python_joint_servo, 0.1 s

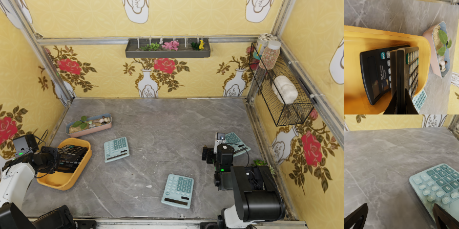R joints 2 84 14 41 1 3, 345 -297 62, 88 1 -48, -1 -100 -4, 93. L joints 27 62 39 -33 11 -59, 258 405 121, 58 9 -81, 81 -14 57, 8. Camera -149 -120 859, 67 3 -75, 2 -100 -3
right.servo_j([0.032, 1.468, 0.250, 0.711, 0.018, 0.057])
right.gripper.move(0.093)
left.servo_j([0.478, 1.076, 0.675, -0.580, 0.190, -1.035])
left.gripper.move(0.008)

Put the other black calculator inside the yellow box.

left.servo_j([0.487, 1.090, 0.587, -0.443, 0.188, -1.020])
left.gripper.move(0.000)
